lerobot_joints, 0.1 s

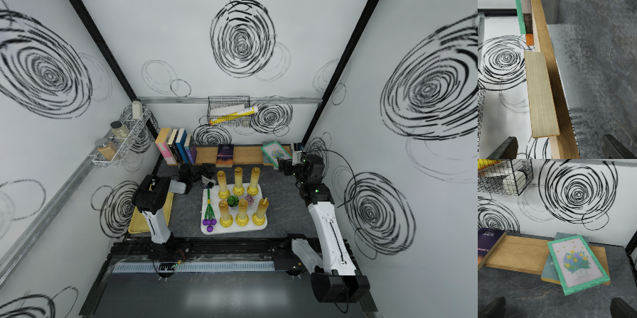R joints -1 55 60 -24 -10 -4, 336 -278 347, 93 16 -33, 17 -98 0, 90. L joints -9 113 45 49 44 103, 432 120 108, 59 -78 -22, -13 18 -97, 72. Camera -110 -40 885, 63 -1 -78, -1 -100 0
{"right_j1.pos": -1.1, "right_j2.pos": 54.5, "right_j3.pos": 59.6, "right_j4.pos": -24.4, "right_j5.pos": -9.9, "right_j6.pos": -3.7, "right_grip.pos": 100, "left_j1.pos": -9.2, "left_j2.pos": 113.2, "left_j3.pos": 45.3, "left_j4.pos": 49.3, "left_j5.pos": 43.8, "left_j6.pos": 102.8, "left_grip.pos": 80}

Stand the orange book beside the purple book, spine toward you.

{"right_j1.pos": -1.1, "right_j2.pos": 54.5, "right_j3.pos": 59.6, "right_j4.pos": -24.4, "right_j5.pos": -9.9, "right_j6.pos": -3.7, "right_grip.pos": 100, "left_j1.pos": -9.9, "left_j2.pos": 113.4, "left_j3.pos": 46.3, "left_j4.pos": 49.5, "left_j5.pos": 44.0, "left_j6.pos": 102.5, "left_grip.pos": 81}
